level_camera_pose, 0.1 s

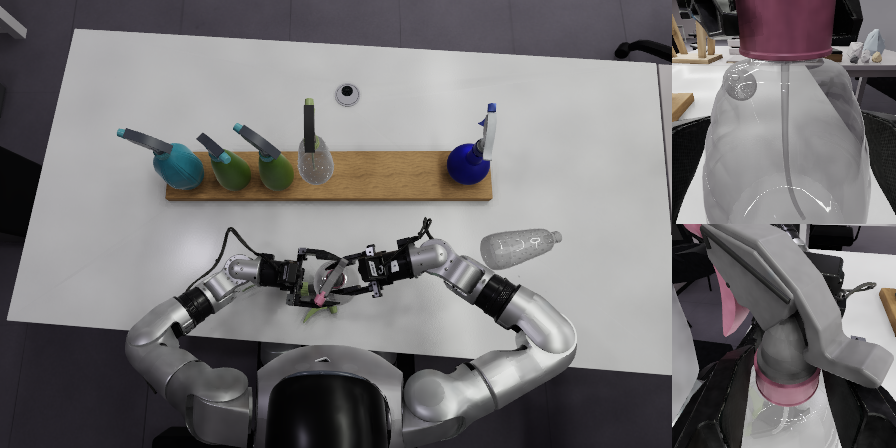R -15 684 43, -94 28 -18, -19 1 98, 34. L -12 730 43, 99 -3 -11, -11 -2 -99, 72. Camera 859, -2 98 20, 100 2 0
R496671261406528482481501598034 L497683261599497489489498401072

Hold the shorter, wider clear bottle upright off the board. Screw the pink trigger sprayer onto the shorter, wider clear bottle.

R496672266404527503503500600028 L497683266600496509509500400033
